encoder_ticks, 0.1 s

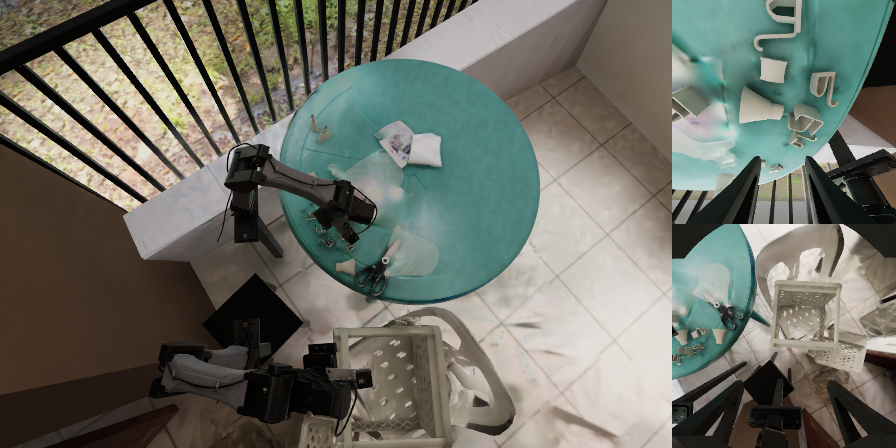R joints -13 77 99 -85 -6 -12, 274 -268 314, 44 3 -90, 3 -100 -2, 92. L joints -16 104 77 -72 -7 38, 283 176 89, -13 17 -98, -81 -58 0, 48. Camera 279 -166 1180, 2 27 -96, 100 -7 0
1904,2927,3170,1078,1976,1910,92,1864,3229,2919,1229,1974,2481,48

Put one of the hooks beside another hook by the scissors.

1904,2927,3170,1078,1976,1910,92,1805,3192,2884,1299,2033,2401,48
